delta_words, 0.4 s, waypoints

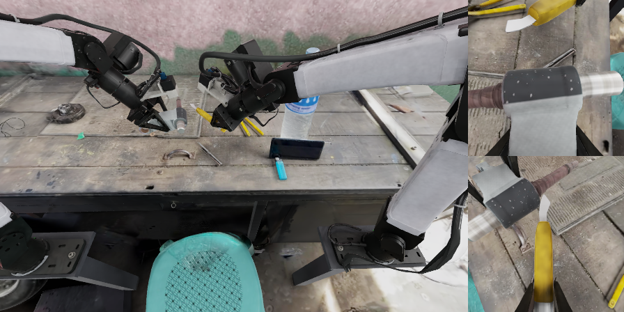R -43 354 418, -61 71 35, 50 0 86, 17. L -191 371 430, 59 81 3, 12 -5 -99, 52. Camera 502, 2 77 64, 100 -2 0

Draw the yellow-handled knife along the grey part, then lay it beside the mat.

R left 11 down 9 near 1 cw 1 close 17 L right 12 up 31 away 7 tipaway 3 cw 1 tipright 5 close 40
